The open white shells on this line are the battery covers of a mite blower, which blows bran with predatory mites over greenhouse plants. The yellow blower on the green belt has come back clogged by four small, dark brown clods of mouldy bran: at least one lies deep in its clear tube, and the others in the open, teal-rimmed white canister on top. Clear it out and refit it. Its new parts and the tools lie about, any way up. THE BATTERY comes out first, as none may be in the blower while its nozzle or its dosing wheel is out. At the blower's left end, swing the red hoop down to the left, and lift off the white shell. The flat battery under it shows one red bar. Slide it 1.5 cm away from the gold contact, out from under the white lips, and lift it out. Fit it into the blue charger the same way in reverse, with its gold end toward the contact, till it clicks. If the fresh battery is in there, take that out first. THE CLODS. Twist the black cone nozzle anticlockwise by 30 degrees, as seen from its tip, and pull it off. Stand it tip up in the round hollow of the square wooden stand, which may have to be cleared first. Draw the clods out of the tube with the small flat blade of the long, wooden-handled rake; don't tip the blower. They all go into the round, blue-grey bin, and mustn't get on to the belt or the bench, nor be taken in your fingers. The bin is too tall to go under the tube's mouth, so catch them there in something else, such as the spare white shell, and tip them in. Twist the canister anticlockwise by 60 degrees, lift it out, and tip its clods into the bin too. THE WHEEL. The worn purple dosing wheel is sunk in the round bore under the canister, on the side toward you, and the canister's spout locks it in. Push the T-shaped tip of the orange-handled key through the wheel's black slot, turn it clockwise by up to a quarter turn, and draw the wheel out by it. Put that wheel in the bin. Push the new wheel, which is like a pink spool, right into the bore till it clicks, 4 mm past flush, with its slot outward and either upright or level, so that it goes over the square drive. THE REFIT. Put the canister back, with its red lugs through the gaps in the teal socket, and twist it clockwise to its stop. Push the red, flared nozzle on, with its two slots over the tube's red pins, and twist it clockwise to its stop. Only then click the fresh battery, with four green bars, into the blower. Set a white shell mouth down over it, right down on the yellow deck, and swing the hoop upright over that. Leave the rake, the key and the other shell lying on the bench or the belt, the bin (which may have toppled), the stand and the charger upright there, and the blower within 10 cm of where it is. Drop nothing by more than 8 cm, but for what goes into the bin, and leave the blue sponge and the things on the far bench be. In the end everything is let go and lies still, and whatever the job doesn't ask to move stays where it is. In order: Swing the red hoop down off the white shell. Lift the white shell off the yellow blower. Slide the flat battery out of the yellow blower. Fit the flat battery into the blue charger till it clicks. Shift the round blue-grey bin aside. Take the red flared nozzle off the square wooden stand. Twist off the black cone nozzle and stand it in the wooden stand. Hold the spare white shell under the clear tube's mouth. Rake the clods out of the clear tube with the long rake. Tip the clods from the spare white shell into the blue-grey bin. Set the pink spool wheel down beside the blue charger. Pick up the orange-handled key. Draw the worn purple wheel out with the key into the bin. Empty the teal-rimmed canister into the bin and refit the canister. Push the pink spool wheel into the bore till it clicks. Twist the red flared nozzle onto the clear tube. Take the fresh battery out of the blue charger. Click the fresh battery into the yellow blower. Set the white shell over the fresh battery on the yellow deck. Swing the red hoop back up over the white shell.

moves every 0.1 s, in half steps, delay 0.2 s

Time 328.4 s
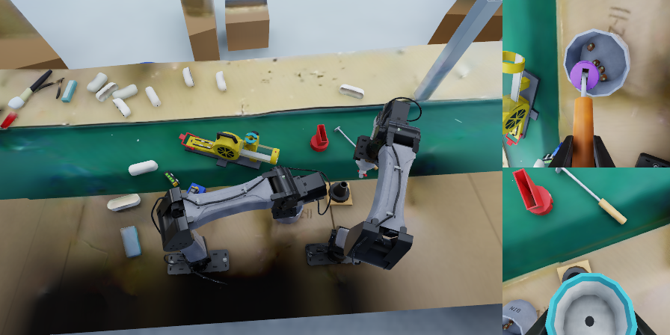C561 R586688361511593535596499471056 L519703331503593536514535407018

L495506496473486514490
L488508488478492511490
L481510484483496510490
L482510485485496509490
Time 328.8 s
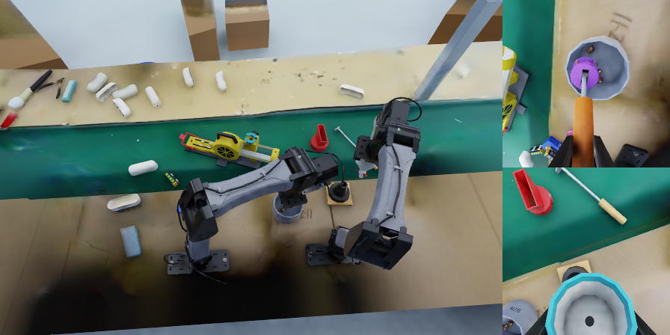C561 R586688361511593535596499471056 L523701334495597522525523406018

L486510488486496508490
L486510488486496508490
L488508491488498507490
L492506495491498505490
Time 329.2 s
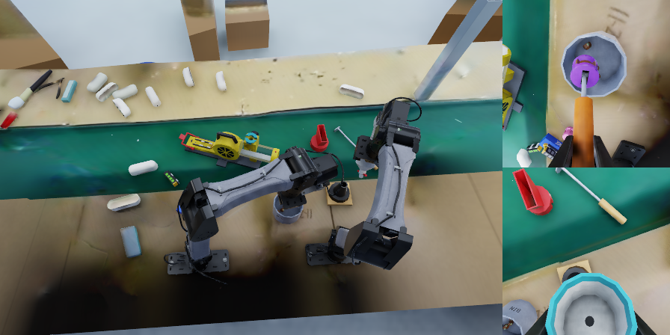C561 R586688361511593535596499471056 L522701333493598519526521406018

L496502498
hold
hold
hold
